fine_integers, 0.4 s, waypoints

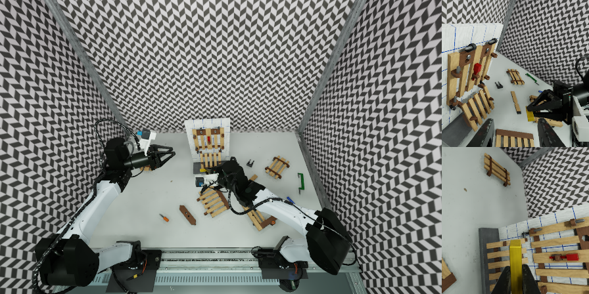R 302 5 222, 63 68 -38, 59 -9 81, 9. L 326 144 326, 42 -90 -12, -82 -43 38, 39. Camera -113 -59 887, 63 1 -77, 0 -100 -1
30201,527,22164,14767,20293,16644,934,32588,14417,32587,17197,-6757,11798,3922

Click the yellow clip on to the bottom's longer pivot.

34617,-1327,26202,11958,17295,18211,0,31049,13174,31348,18161,1022,5103,3962
